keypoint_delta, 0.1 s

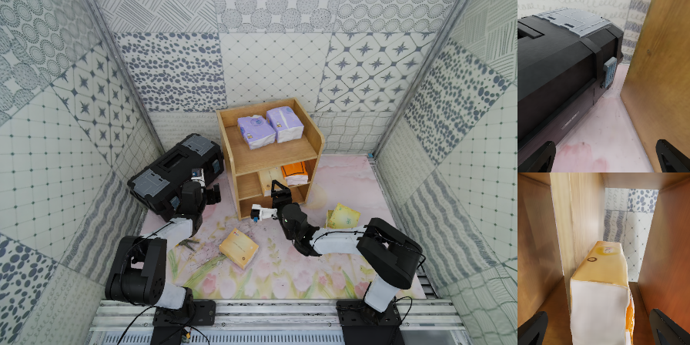R 61 704 489, -27 12 96, -5 -99 11, 90. L -217 747 545, 2 43 90, 100 -8 1, 91. Camera 900, 0 77 64, 100 0 0

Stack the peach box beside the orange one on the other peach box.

R500499501499503500500494500 L500500500500500500500499500
